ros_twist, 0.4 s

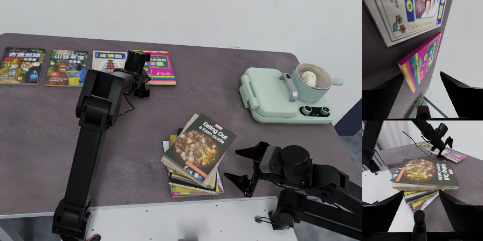R 125 -133 152, 53 69 -48, 80 -60 1, 87. L 589 77 59, 74 -38 -56, 61 1 79, 87. Camera -251 201 839, 60 -23 -77, -14 -97 18

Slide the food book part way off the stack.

right_twist: {linear: {x: 0.002, y: 0.013, z: -0.019}, angular: {x: 0.04, y: -0.03, z: -0.07}}
right_gripper: {position: 0.088}
left_twist: {linear: {x: -0.074, y: 0.010, z: 0.056}, angular: {x: -0.03, y: -0.06, z: -0.11}}
left_gripper: {position: 0.088}
